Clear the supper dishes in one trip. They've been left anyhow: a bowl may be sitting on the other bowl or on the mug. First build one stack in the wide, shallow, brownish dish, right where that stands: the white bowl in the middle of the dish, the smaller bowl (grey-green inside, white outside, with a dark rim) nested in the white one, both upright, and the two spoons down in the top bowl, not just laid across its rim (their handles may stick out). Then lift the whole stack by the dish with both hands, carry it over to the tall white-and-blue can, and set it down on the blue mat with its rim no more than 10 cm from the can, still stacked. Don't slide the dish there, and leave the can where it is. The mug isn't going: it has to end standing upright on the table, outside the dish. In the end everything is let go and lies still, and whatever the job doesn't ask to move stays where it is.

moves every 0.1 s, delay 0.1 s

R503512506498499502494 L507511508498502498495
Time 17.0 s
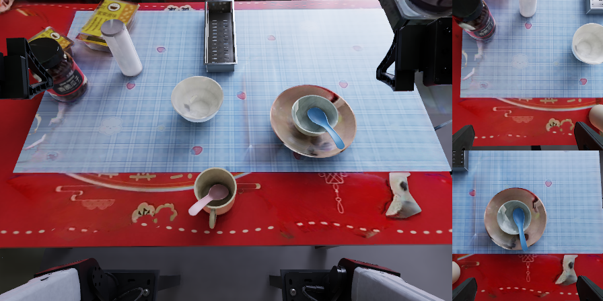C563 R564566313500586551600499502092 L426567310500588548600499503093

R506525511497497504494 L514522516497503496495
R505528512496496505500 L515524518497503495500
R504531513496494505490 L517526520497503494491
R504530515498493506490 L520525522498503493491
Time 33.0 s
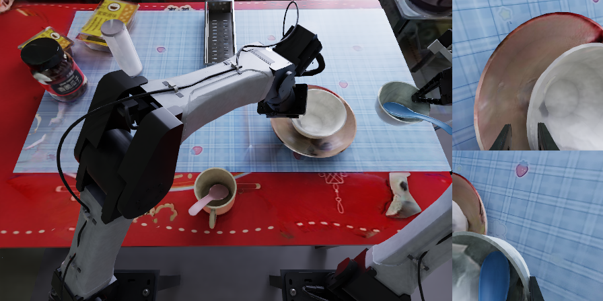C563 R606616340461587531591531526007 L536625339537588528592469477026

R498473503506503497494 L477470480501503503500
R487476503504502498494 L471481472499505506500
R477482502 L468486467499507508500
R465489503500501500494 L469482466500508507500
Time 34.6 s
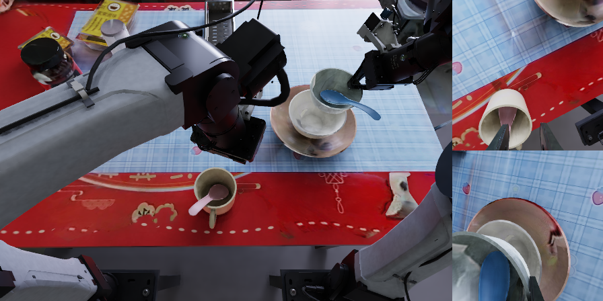C563 R567612345464588530592529526007 L502602298520597512590487458030

R493505495497503498494 L464490468500508508505
R498498497499502498494 L464490468499508509500
R499498497 L466490467499508508500
R498498497 L469492470500507508500
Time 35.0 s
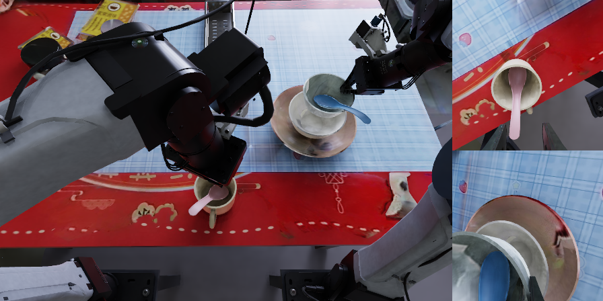C563 R566614345464589529592530524007 L493597288514599507588492453034

R498498497 L472494473500506507500
R498498497 L479498483500504506500
R498498497 L484509490500504506500
R499498497 L487517494500504506500
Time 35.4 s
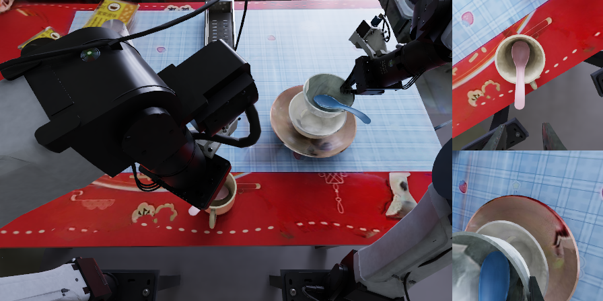C563 R566614344464589529592530524007 L489595281511599506586494449034

R499498498 L487520494499505506500
L489516496500505505500
L490513496501504505500
L491512496501504504500
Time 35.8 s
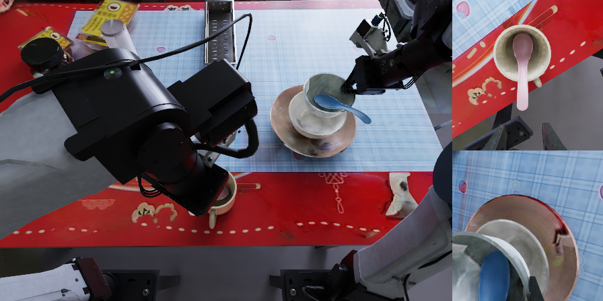C563 R566613344465589529593529524007 L487600280506600504584496446034

L490512496501503504500
L490512497500503504500
L490511497501503504500
L491509498501503503500
